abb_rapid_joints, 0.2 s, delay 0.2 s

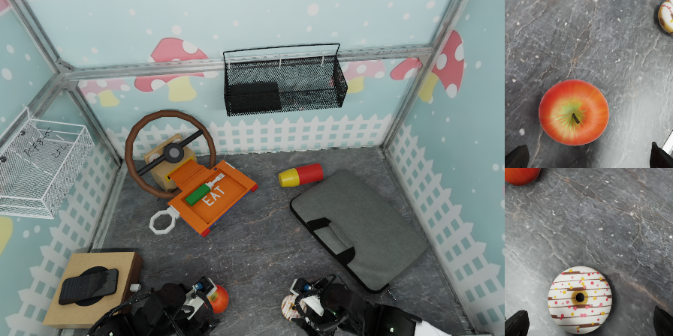R joints 58 35 15 -26 2 0, 127 -118 71, 40 57 -72, 83 -56 2, 91. L joints -50 32 21 -41 3 0, 124 147 85, 37 -51 -78, -78 -62 4, 91. Camera -50 1 861, 64 0 -77, -4 -100 -3
T_ROB_R: MoveAbsJ [58.0,35.1,15.0,-25.7,2.3,0.3], vmax, fine, tool0;
T_ROB_R: g_MoveTo 91.3;
T_ROB_L: MoveAbsJ [-50.4,31.7,21.3,-40.5,2.5,0.5], vmax, fine, tool0;
T_ROB_L: g_MoveTo 90.8;

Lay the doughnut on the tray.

T_ROB_R: MoveAbsJ [59.3,33.4,14.7,-31.1,1.1,0.8], vmax, fine, tool0;
T_ROB_R: g_MoveTo 91.6;
T_ROB_L: MoveAbsJ [-49.8,31.6,20.1,-38.2,-1.0,-0.1], vmax, fine, tool0;
T_ROB_L: g_MoveTo 92.0;
